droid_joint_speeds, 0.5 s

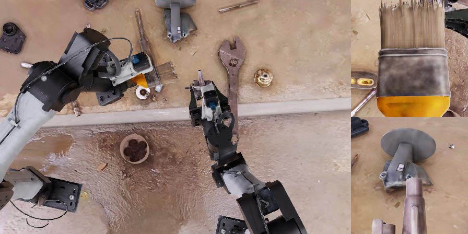R joints 37 96 25 59 11 2, 352 -75 349, 88 42 -20, 44 -90 1, 54. L joints -26 86 91 -64 20 29, 298 92 494, 29 -52 -80, -87 -49 1, 19. Camera 74 -63 1467, 17 4 -99, 21 -98 0

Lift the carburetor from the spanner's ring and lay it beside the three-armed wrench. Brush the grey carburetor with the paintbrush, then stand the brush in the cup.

[0.00, 0.00, 0.00, 0.00, 0.00, 0.00, 0.85, 0.02, -0.02, -0.02, 0.00, 0.01, 0.01, 1.00]
